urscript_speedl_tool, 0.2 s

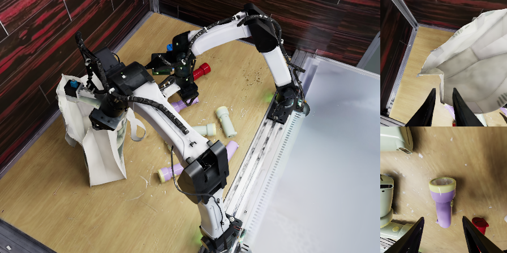R -25 907 720, 2 100 0, -50 0 86, 67. L -245 682 459, -56 82 7, 22 7 97, 28. Camera 969, 0 84 54, 100 0 0

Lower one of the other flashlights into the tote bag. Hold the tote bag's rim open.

speedl(in_tool([0.004, 0.003, 0.104, -0.01, 0.01, 0.00]), a=5) # right
rq_move(65) # right
speedl(in_tool([-0.013, -0.002, 0.077, 0.00, -0.07, 0.00]), a=5) # left
rq_move(177) # left
